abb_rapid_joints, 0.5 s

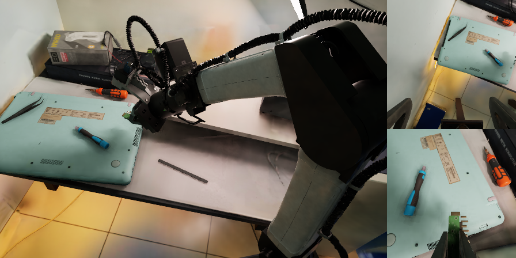R joints 23 99 56 -8 -22 -25, 367 -5 75, 39 58 -72, 83 -56 0, 14. L joints 14 78 99 -84 5 12, 276 283 301, 45 3 -89, 2 -100 -2, 94. Camera -82 1 553, 62 -21 -75, -21 -97 10
T_ROB_R: MoveAbsJ [23.1,98.8,55.8,-7.9,-22.4,-25.2], vmax, fine, tool0;
T_ROB_R: g_MoveTo 13.9;
T_ROB_L: MoveAbsJ [13.8,78.3,99.3,-84.5,5.0,11.8], vmax, fine, tool0;
T_ROB_L: g_MoveTo 94.0;

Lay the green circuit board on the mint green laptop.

T_ROB_R: MoveAbsJ [25.7,113.1,73.0,-11.2,-26.7,-31.0], vmax, fine, tool0;
T_ROB_R: g_MoveTo 7.7;
